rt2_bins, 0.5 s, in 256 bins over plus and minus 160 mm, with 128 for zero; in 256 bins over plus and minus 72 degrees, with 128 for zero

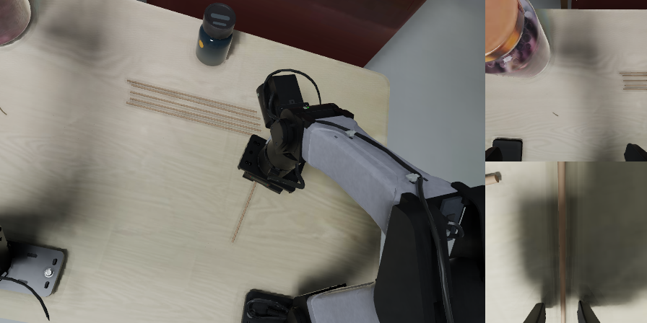R 236 -135 16, 2 2 -100, -20 -98 -3, 25. L 279 301 306, 46 1 -89, 2 -100 -1, 92. Camera -7 7 702, 36 -14 -92, 18 -96 22

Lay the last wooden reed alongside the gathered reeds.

0 128 128 128 127 128 128 183 128 128 128 128 128 128 0
